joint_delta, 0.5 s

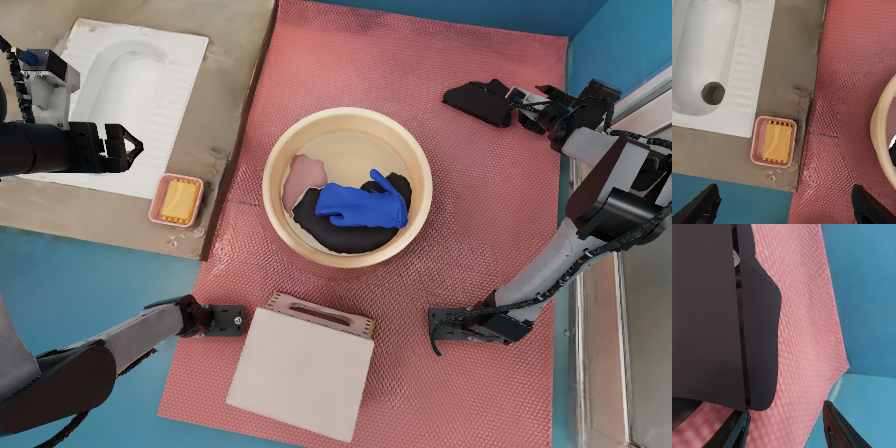R joints -25 132 84 12 -24 -83, 562 -500 56, 84 5 -54, 51 -37 77, 54. L joints 13 77 97 -82 7 12, 279 357 325, 49 0 -87, 0 -100 -1, 93. Camera 57 -7 746, 23 1 -97, 1 -100 -1

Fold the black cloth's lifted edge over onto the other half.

R500503503500498497501
